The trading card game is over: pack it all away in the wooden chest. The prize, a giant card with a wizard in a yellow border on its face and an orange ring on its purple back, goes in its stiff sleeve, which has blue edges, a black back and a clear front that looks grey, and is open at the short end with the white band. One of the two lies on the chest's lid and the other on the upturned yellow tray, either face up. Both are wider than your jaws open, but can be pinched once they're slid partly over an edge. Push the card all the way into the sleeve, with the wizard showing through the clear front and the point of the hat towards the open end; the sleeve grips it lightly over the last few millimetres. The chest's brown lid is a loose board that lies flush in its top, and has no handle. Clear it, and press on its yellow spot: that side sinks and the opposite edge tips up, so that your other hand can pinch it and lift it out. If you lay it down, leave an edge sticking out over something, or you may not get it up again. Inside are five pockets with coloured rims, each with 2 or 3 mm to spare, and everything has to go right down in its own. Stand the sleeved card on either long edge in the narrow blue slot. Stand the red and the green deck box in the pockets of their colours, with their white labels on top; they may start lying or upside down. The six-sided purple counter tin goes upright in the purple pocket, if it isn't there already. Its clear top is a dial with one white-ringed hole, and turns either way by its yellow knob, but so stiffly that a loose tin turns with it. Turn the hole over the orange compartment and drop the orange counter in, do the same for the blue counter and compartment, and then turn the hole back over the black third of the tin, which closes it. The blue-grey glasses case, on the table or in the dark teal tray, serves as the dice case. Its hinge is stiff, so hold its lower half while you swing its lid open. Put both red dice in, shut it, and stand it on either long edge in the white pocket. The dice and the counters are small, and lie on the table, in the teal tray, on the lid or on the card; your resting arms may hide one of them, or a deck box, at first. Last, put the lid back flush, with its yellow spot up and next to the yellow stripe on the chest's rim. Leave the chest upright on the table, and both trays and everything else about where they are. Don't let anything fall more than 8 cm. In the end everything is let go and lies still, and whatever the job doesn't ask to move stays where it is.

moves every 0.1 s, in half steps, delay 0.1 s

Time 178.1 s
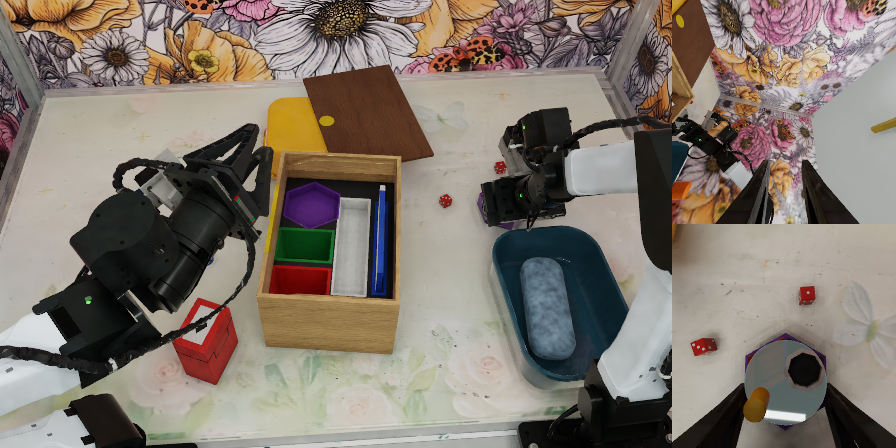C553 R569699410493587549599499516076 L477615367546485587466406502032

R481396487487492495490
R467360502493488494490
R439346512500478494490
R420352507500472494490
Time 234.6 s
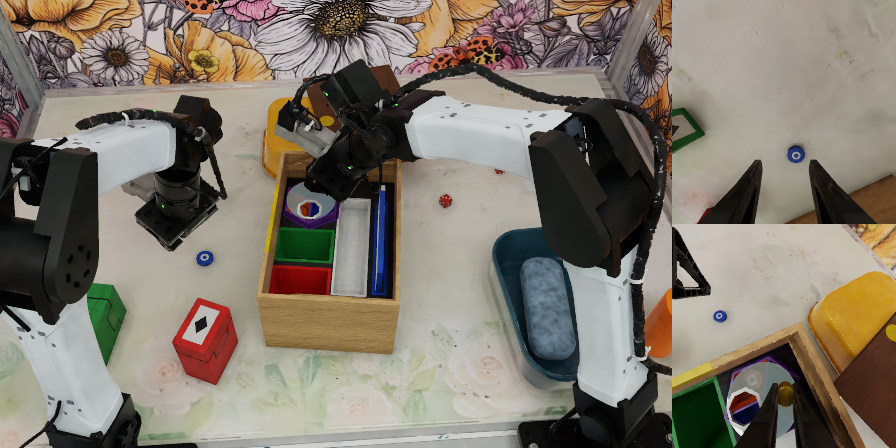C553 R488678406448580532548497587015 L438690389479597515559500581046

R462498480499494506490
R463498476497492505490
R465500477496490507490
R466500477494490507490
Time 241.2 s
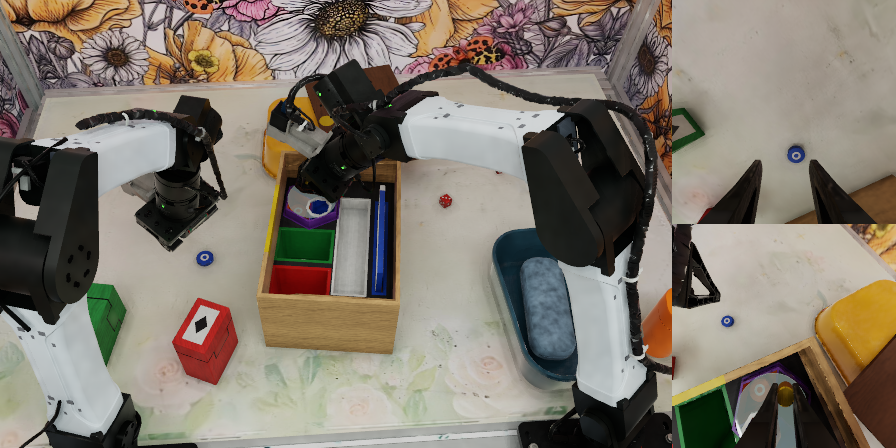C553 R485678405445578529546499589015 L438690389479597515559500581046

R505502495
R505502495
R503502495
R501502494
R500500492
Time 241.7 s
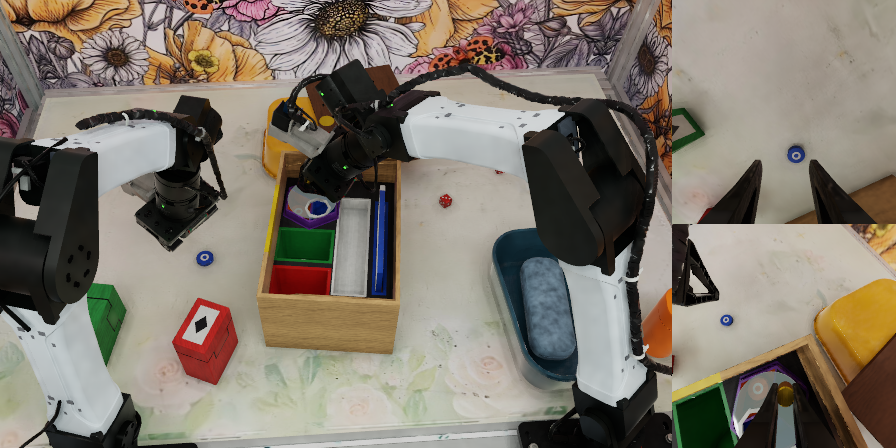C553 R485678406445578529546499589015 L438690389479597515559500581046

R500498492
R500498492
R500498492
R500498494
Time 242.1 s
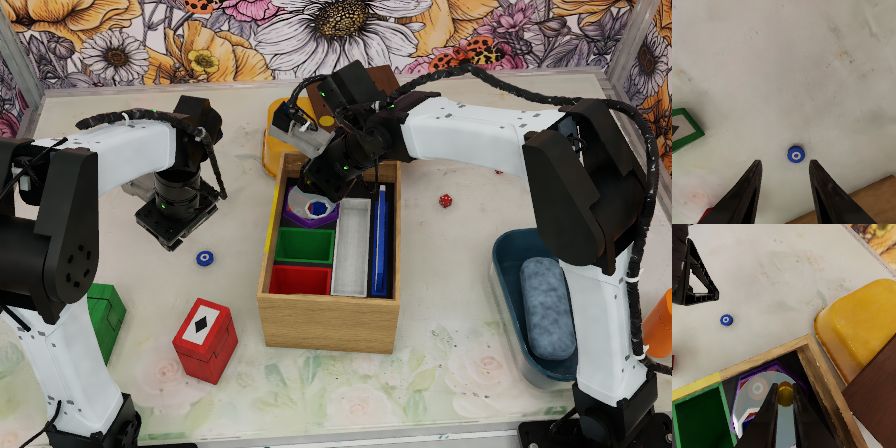C553 R485678406445578529546499589015 L438690389479597515559500581046

R500498494
R500498494
R501500494
R501500494
R501500494
R501500496
R501500496
R501500496
R501500496
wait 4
R497498495
R493500494
R488498491
R484498490
R486498490
R484498490
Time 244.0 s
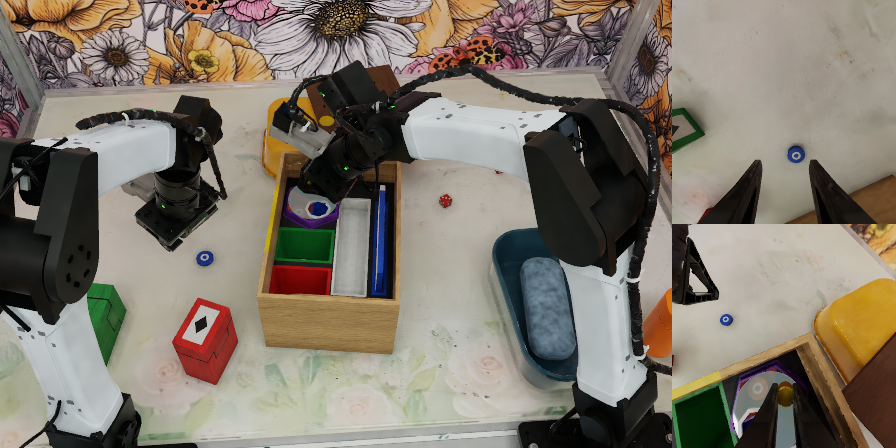C553 R486678405445578530546498589015 L438690389479597515559500581046

R482498489
R482498489
R482498489
R482498489
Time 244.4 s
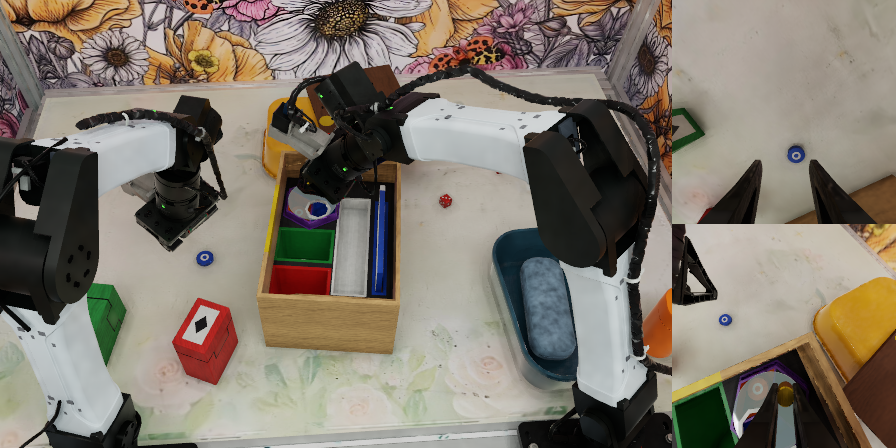C553 R486678405446578530547498588015 L438690389479597515559500581046

R482498489
R484498490
R483498492
R485498492
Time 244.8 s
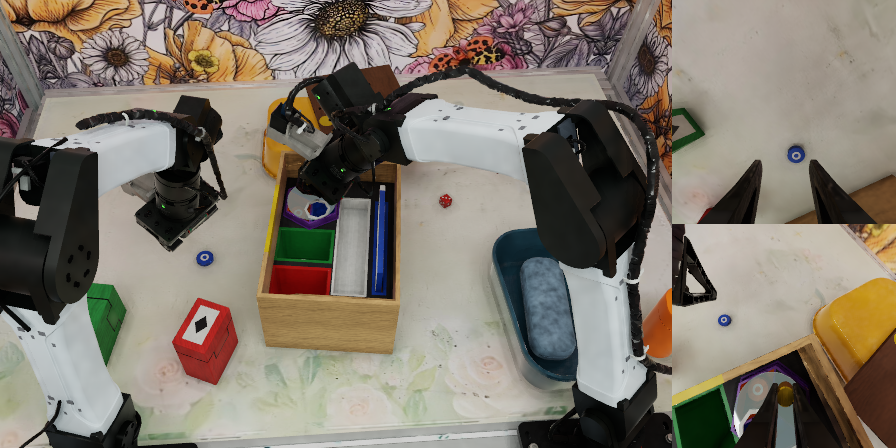C553 R485678405447579532548497588015 L438690389479597515559500581046

R485500492497496503490
R487502493497496503490
R487502493497496503490
R489502493497496503490
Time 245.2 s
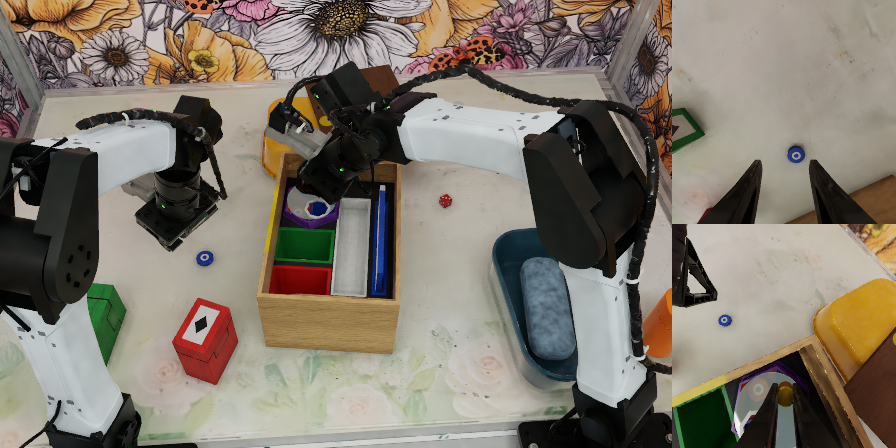C553 R485678405447579532547497588015 L438690389479597515559500581046

R489502495
R493504496
R496502499
hold
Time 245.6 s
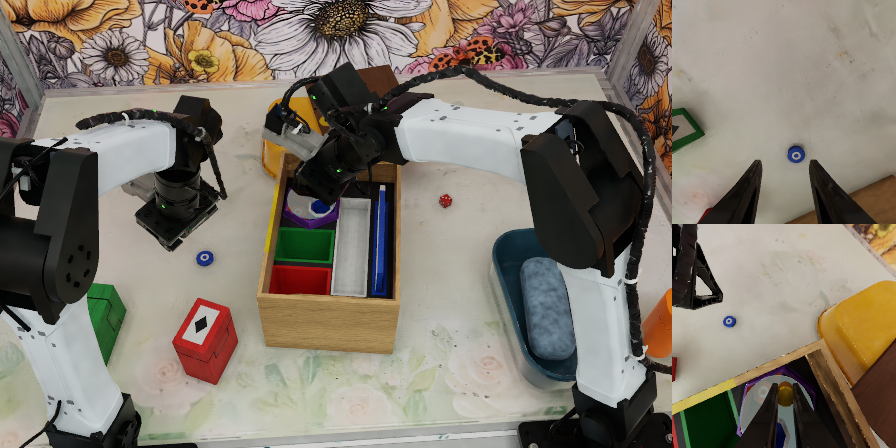C553 R483678404446579530546498589015 L438690389479597515559500581046

R501502504
R503502505
R503502505
R503502505
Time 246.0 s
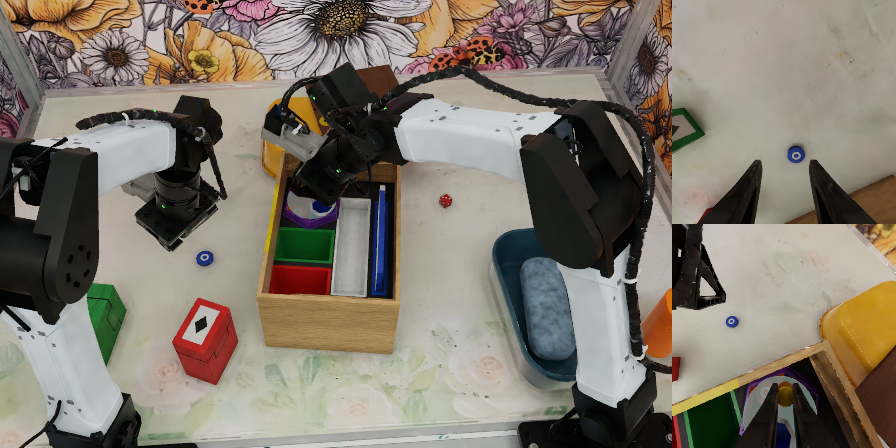C553 R483678403445579529546499589015 L438690389479597515559500581047

R503502505
R503502505
R503500505
R503502505
R503502505
R503502505
R501502502
R500500502
R500500500
R498502500
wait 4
R498502500502500500514
R498500500502500500511
R498502500500500500509
R506506500
R512508503
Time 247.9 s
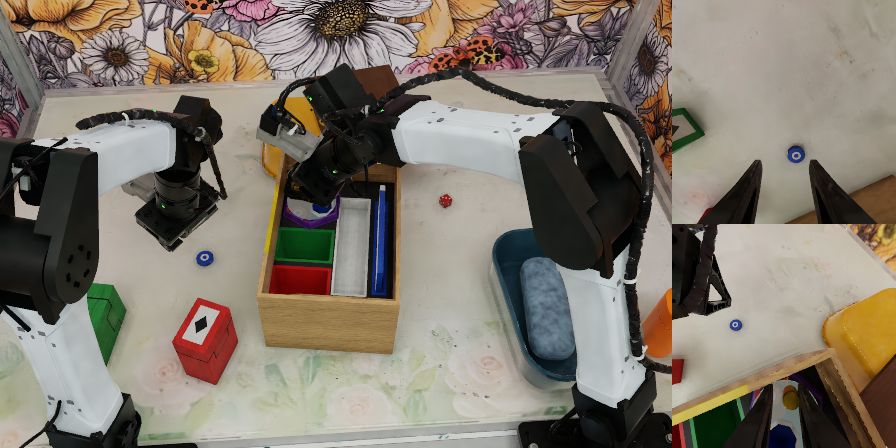C553 R481677403444577529544499590026 L438690389479597515559500581046

R512506503
R512506503
R510506502
R508506500
R507506498
R507506498
R507506498
R507506498
R504504499
R502504499
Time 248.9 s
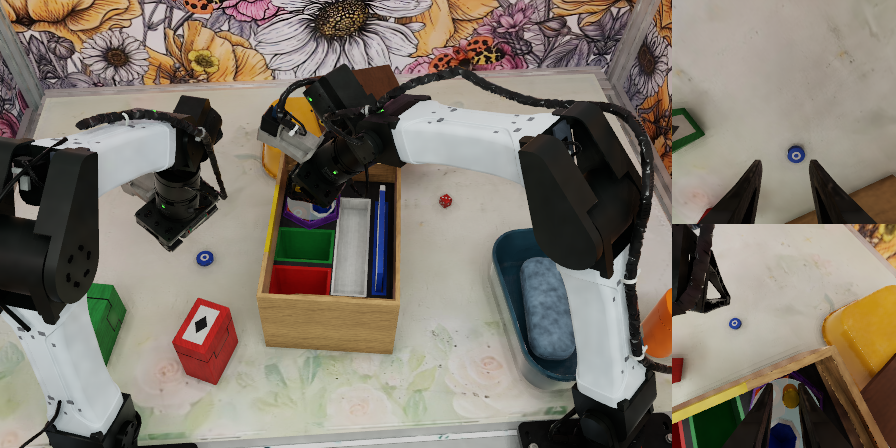C553 R482678402445578529545499589026 L438690389479597515559500581047

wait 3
R505496497499500498500 L508502500500502500500
R508490492495500495500 L519506499500506500500
R517464488495500495500 L536510495500512500500
R522432487497500495500 L551516494500518500500
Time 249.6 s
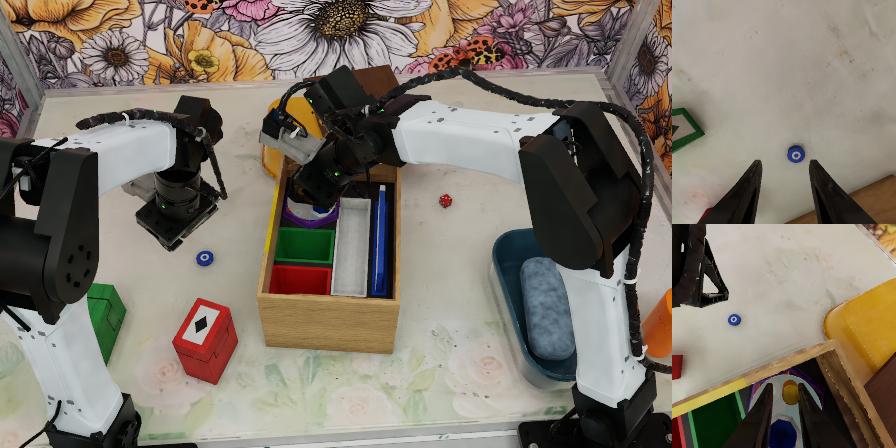C553 R483678402447580527545500589026 L439690389480597515560500580047

R537410491502504499500 L547516493500516500500
R548388498508506502500 L532514496500510500500
R554378505515510506500 L521510499500506500500
R566388514517514504500 L513506499
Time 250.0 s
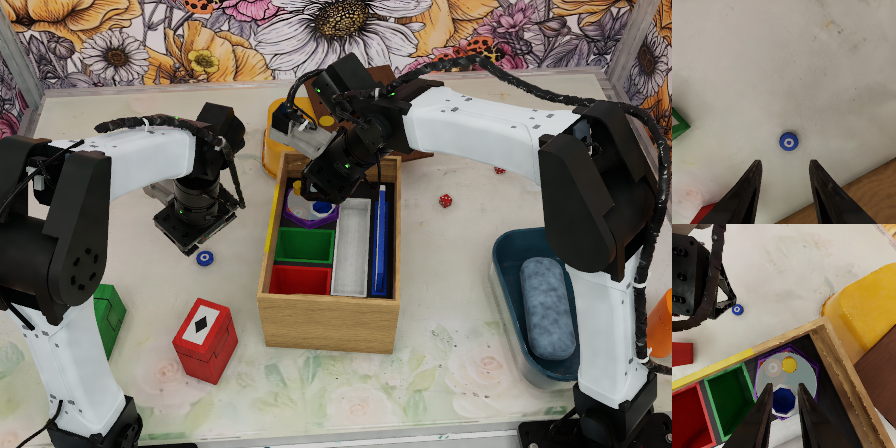C553 R490671400451583526548501588026 L445691388481597516565500576047

R575404514518516502500 L510506500
R583422512516518500500 L506504500
R564446508515514499500 L506504501
R565450504513514497500 L506504500
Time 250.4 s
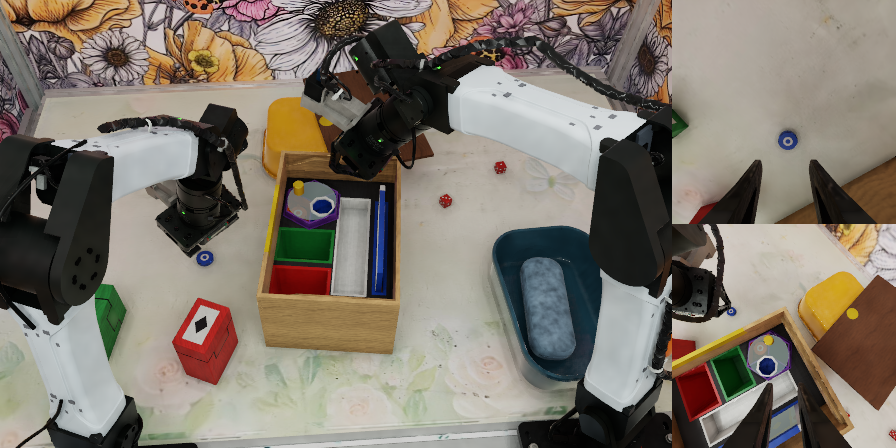C553 R502660401453581535556497583026 L445692388481597516566501575047

R568450500513514497500 L506504501
R585444498515518498500 L506504500
R568446500515514499500 L504504499
R566446498515516498500
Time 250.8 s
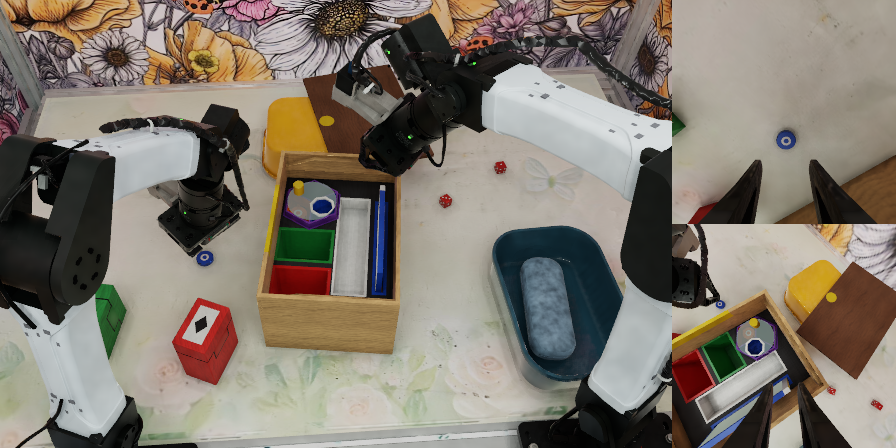C553 R511657401457582539561494579026 L446692388481597517566500575047

R569452495515516498500
R585456488514518495500
R570458493513516497500
R568454492515516498500
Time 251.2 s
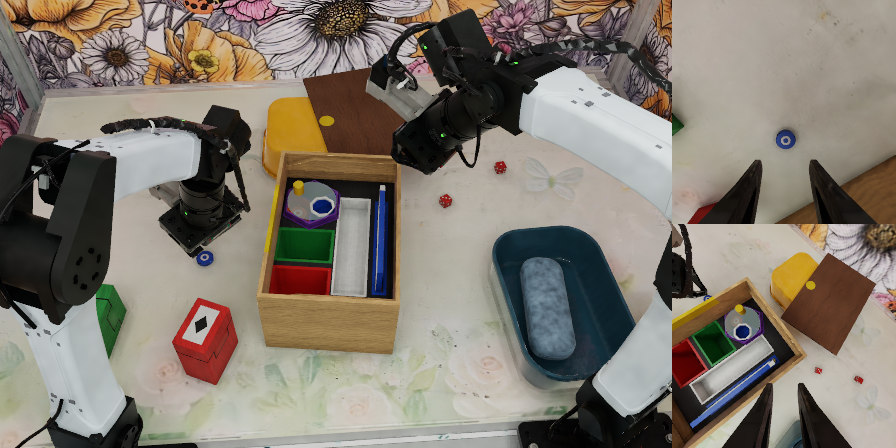C553 R524652399463581545568490573026 L446692388481597517566500575047

R571462487514516495500
R583466481512518495500
R567464486513516497500
R557466485513514497500
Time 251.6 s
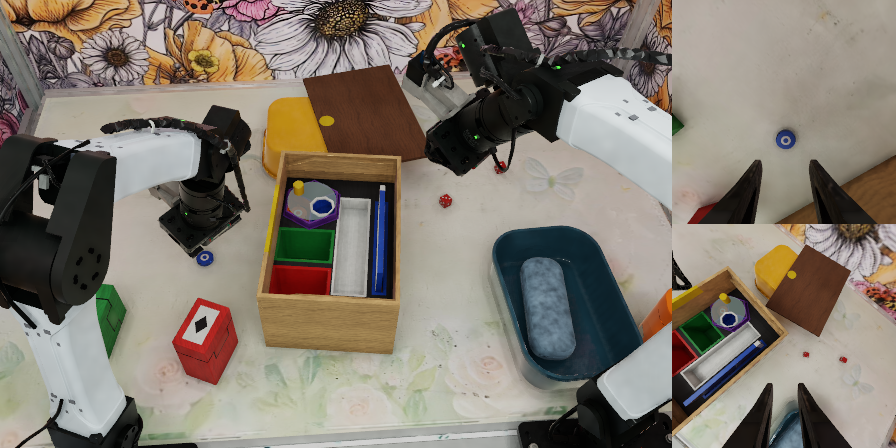C553 R534650396469580550573487567026 L446692388481597517566500575047

R548472487513512497500
R548476487511512497500
R544476490511510497500
R537474493511508499500
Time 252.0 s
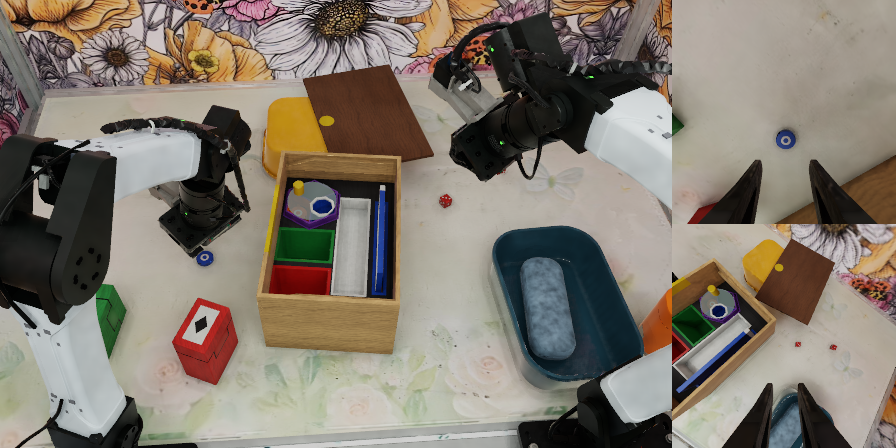C553 R540649393472580553576485563026 L446692388481597517566500575047

R530476495511508499500
R525478498511506499500
R521478497511506499500
R523478498513506499500
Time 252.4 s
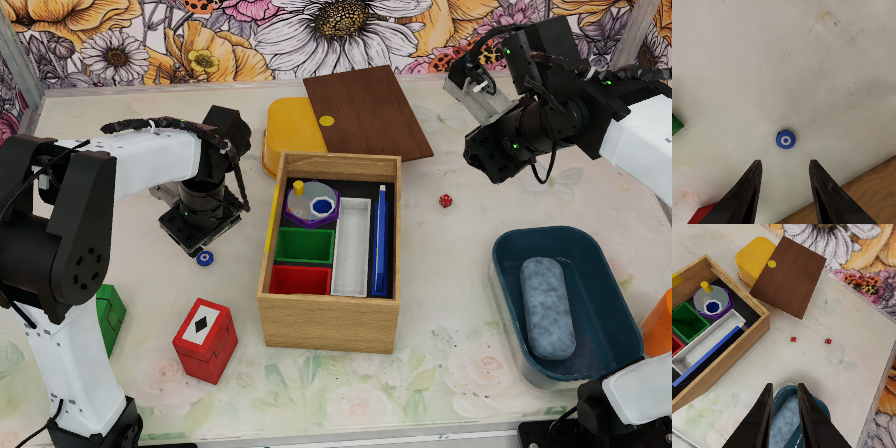C553 R544648392474580555578484560026 L446692388481597517566500575047

R524476496512506501500
R521474497512504501500
R514474501512504501500
R507478504510502500500
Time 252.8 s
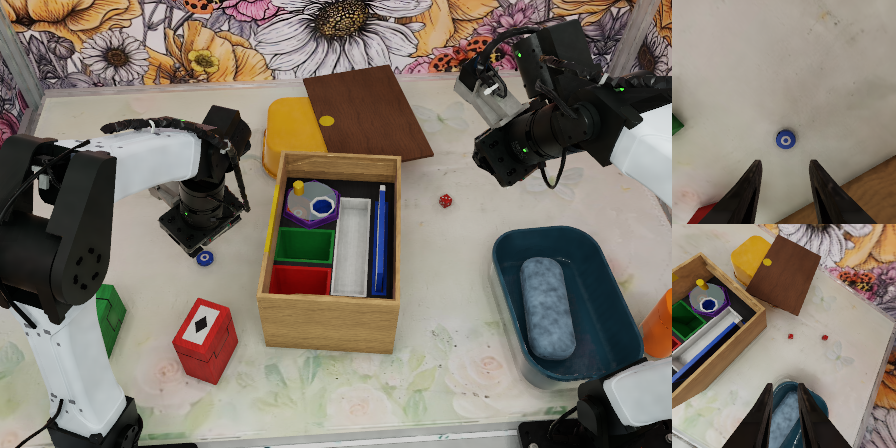C553 R547647390475579557580483558026 L446692388481597517566500575047

R505482503508500500500
R505482505508500500500
R505482505508500500500
R505482505508502500500
R503484505508500500500
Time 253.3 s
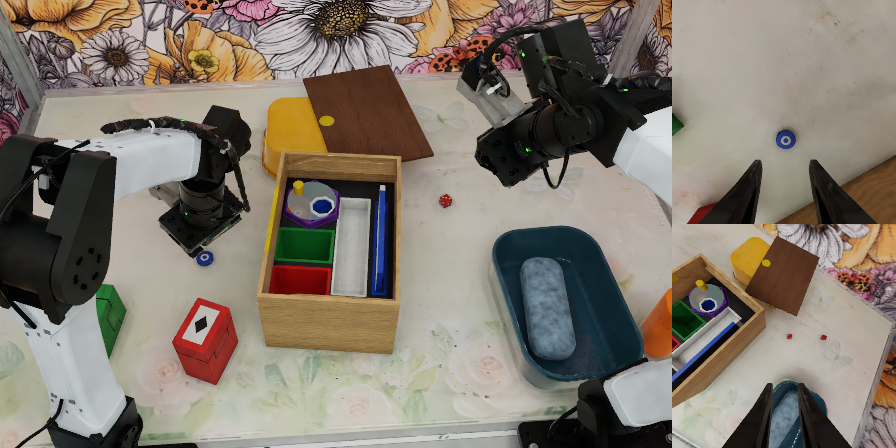C553 R548646390476578557580482558026 L446692388481597517566500575047

R501488504506500500500
R499492506
R499494506
R499496506
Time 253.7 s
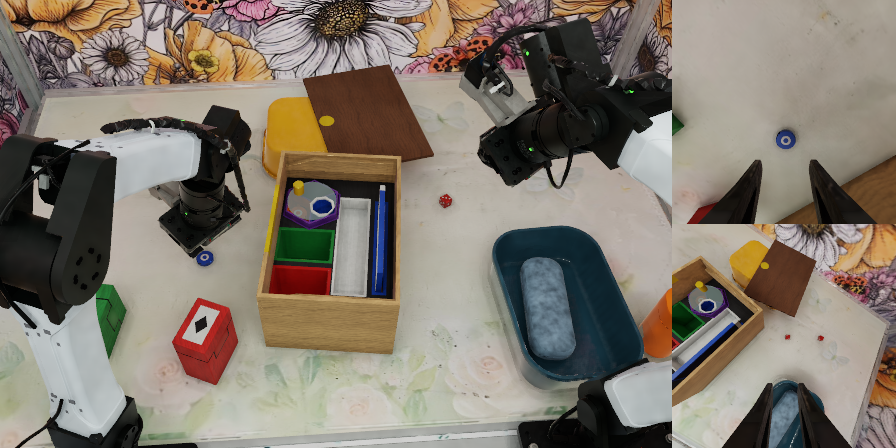C553 R548645390476577559580481557026 L446692388481597517566500575047

R497496505
R497496503
hold
hold
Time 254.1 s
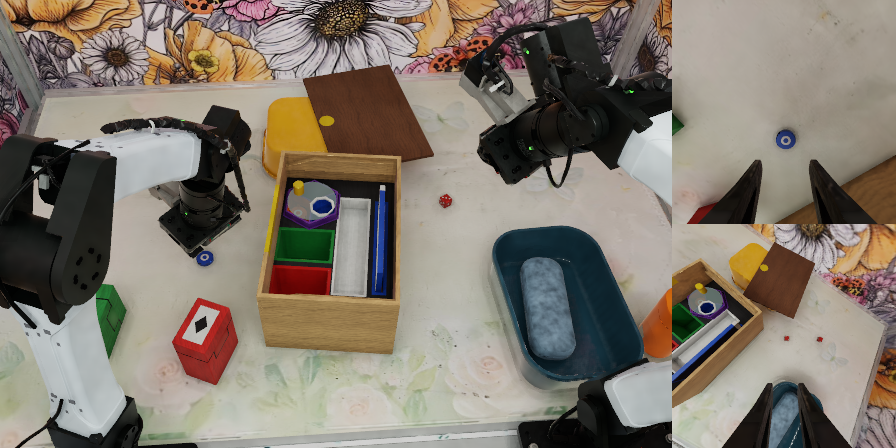C553 R548645391476577559580481557026 L446692388481597516566500575047

hold
L501504504
L502510509504500499500
L503524511
L503532513507500498500
L503524513
L502522515
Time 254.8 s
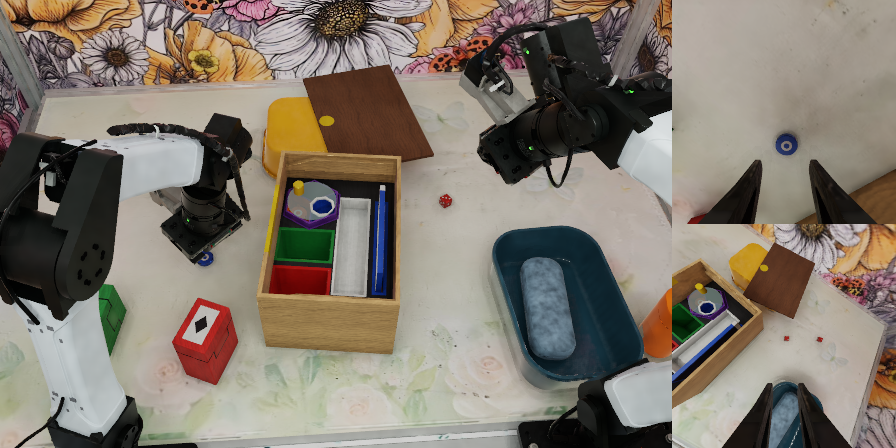C553 R548645391476577560580481557026 L446697388481597516566501575047

L502516515504500499500
L501520513
L500520508
L498516508
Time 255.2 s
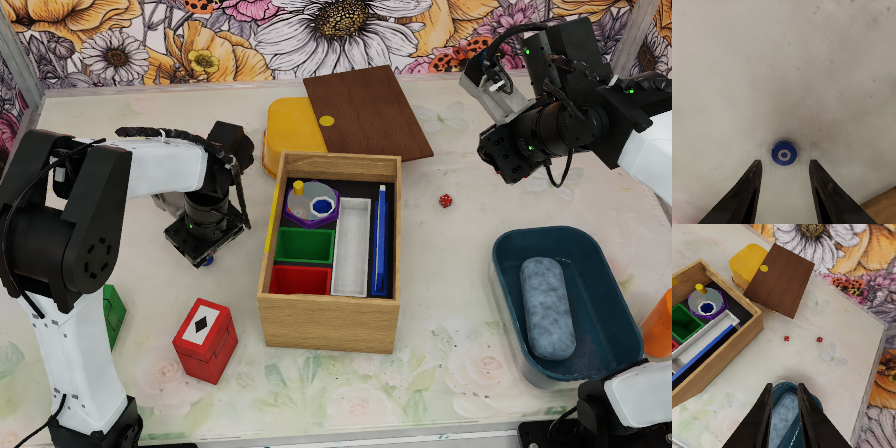C553 R548645391476577560580481557026 L446701388481597516566501575047

L498514508
L498510508
L497510505502500500500
L495508503
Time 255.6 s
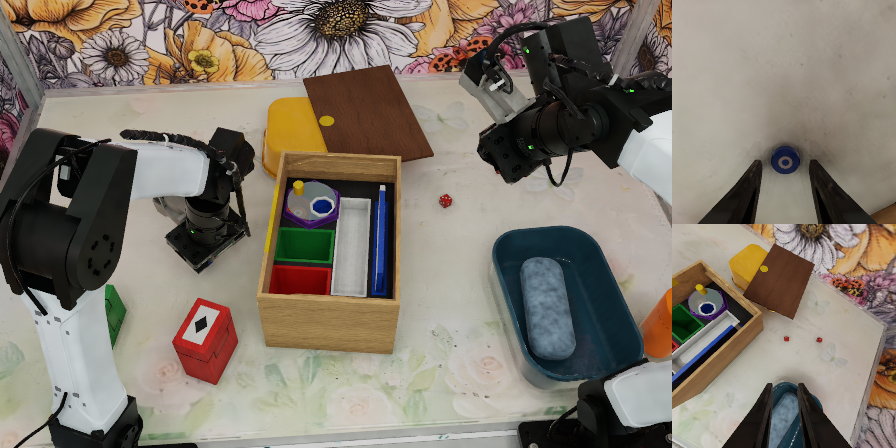C553 R548645391476577560580481557026 L446703388481597516566500575047

L497506505
L495504505
L495504503
L495504503
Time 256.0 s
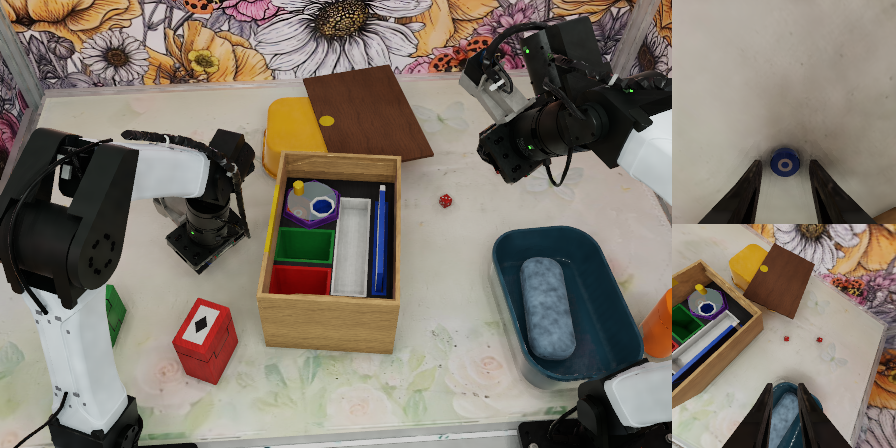C553 R548645391476577560580481557026 L446703389481597517566500575047

L497502503
L497502503
L498504501
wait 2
L500504500498502500460
L500502500498502500460
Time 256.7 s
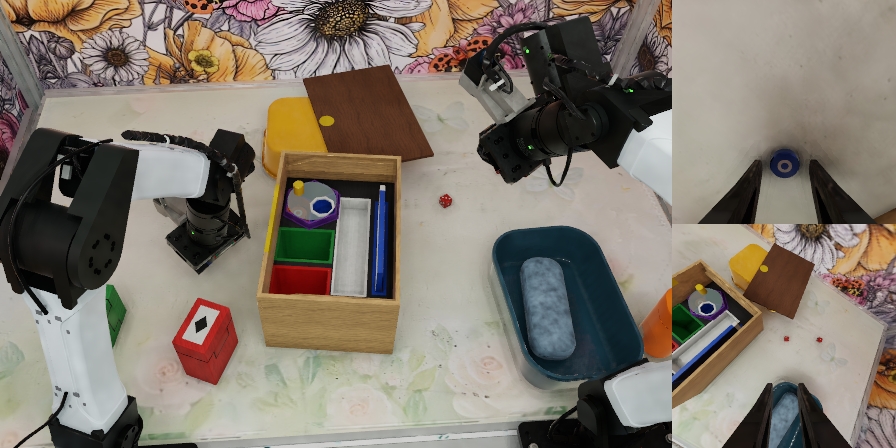C553 R548645391476577560580481557026 L446703389480596517566500575037

L502504499499500498473
L502502499499500498475
L502502499499500498475
L502502499499500498475
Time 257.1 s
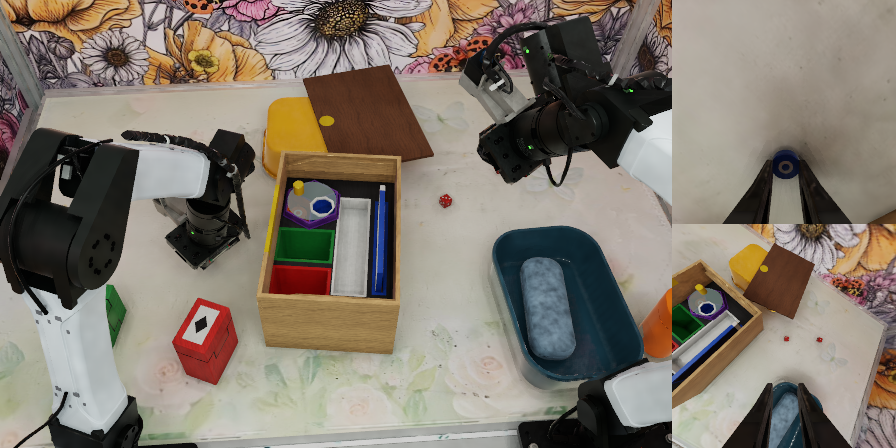C553 R548645391476577560580481557026 L446703389480596518567500575026

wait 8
L499494489494500499490
L497486481489500501490
L499456479487500503490
L500426482485500502490
L511384499489500503490
L520356511495500503490
L530340512498502501490
